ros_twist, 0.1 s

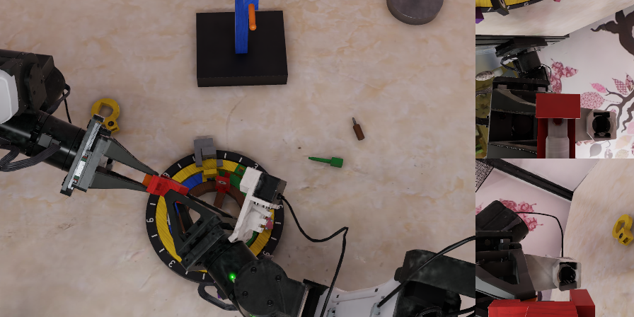R 224 71 149, 78 63 -6, 22 -36 -91, 25. L 249 117 166, -27 -90 -35, 85 -40 35, 14. Camera -6 -1 845, 39 0 -92, 0 -100 0

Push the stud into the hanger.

right_twist: {linear: {x: 0.006, y: -0.004, z: -0.010}, angular: {x: -0.03, y: 0.01, z: 0.04}}
right_gripper: {position: 0.015}
left_twist: {linear: {x: -0.006, y: 0.000, z: 0.001}, angular: {x: 0.00, y: -0.01, z: -0.06}}
left_gripper: {position: 0.000}
